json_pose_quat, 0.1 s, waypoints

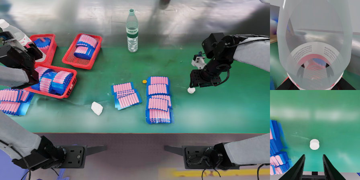R 301 -293 63, -2 -1 -100, 5 -100 1, 46. L 501 547 118, 90 43 -12, 43 -90 -1, 57. Camera 58 -6 553, 41 1 -91, 0 -100 -1
{"right": {"position": [0.301, -0.293, 0.063], "rotation": [0.004, 1.000, 0.024, -0.009], "gripper": 0.046}, "left": {"position": [0.501, 0.547, 0.118], "rotation": [0.151, -0.732, -0.161, -0.645], "gripper": 0.057}}

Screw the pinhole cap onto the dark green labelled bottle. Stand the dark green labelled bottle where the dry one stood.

{"right": {"rotation": [0.003, 1.000, 0.024, -0.009]}, "left": {"position": [0.498, 0.546, 0.108], "rotation": [0.145, -0.726, -0.166, -0.652], "gripper": 0.052}}
